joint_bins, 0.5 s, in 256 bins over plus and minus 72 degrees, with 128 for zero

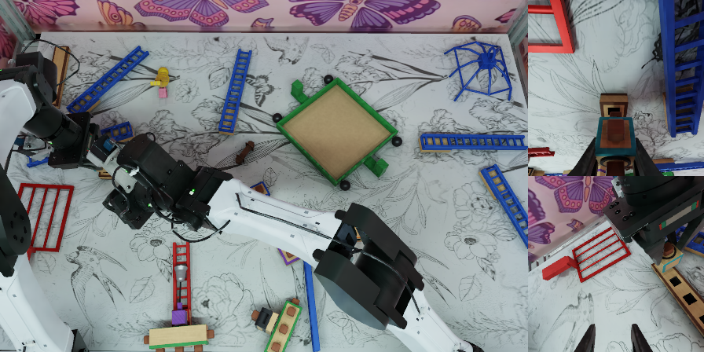R joints 59 134 108 -14 -14 12, 290 262 117, 17 77 -62, 84 -44 -32, 31. L joints 10 121 93 -65 15 -78, 392 326 62, 0 -26 -97, 100 -4 1, 31. Camera 3 2 866, 40 0 -92, 0 -100 0

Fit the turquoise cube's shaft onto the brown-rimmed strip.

128 128 128 128 128 128 89 128 128 127 128 128 128 0
